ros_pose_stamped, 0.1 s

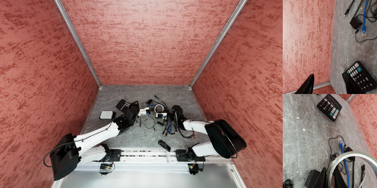R 304 -95 92, 47 76 -46, 80 -14 58, 13. L 317 89 211, 91 -20 -37, -39 -7 -92, 50. Camera -54 59 800, 64 -1 -77, 0 -100 1
right_pose: {position: {x: 0.3041, y: -0.0951, z: 0.0916}, orientation: {x: -0.553, y: -0.651, z: -0.514, w: 0.078}}
right_gripper: {position: 0.0129}
left_pose: {position: {x: 0.3166, y: 0.0891, z: 0.2113}, orientation: {x: -0.567, y: 0.603, z: -0.464, w: 0.315}}
left_gripper: {position: 0.0504}

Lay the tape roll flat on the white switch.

right_pose: {position: {x: 0.3178, y: -0.0592, z: 0.1188}, orientation: {x: -0.464, y: -0.681, z: -0.565, w: 0.041}}
right_gripper: {position: 0.0000}
left_pose: {position: {x: 0.3229, y: 0.0858, z: 0.2346}, orientation: {x: -0.570, y: 0.562, z: -0.503, w: 0.326}}
left_gripper: {position: 0.0493}
